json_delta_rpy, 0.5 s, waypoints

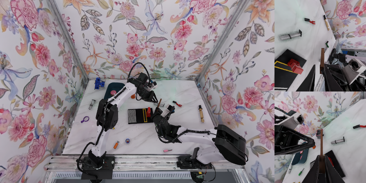R 297 -80 171, 97 2 -26, -15 -78 -61, 13. L 349 -64 196, -15 -75 -64, -51 -49 70, 22. Camera -124 71 882, 63 -1 -77, 0 -100 1

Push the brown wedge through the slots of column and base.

{"right": {"position": {"x": -0.1, "y": -0.2, "z": 1.2}, "rotation": {"roll": -0.4, "pitch": -0.4, "yaw": -0.1}, "grip": 0.00}, "left": {"position": {"x": -3.3, "y": 14.1, "z": 18.3}, "rotation": {"roll": -1.3, "pitch": 0.2, "yaw": -0.4}}}
